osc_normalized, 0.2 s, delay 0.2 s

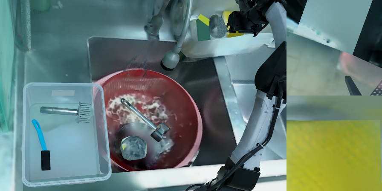R 440 -660 419, 29 -25 -92, -37 -92 13, 50. L 270 478 621, 44 -2 -90, 1 -100 3, 92. Camera 75 193 1175, 28 -45 -85, -46 -84 29

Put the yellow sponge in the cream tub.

[0.004, -0.001, 0.002, 0.000, 0.000, 0.000, -0.01, 0.000, 0.000, 0.000, 0.000, 0.000, 0.000, -1.00]
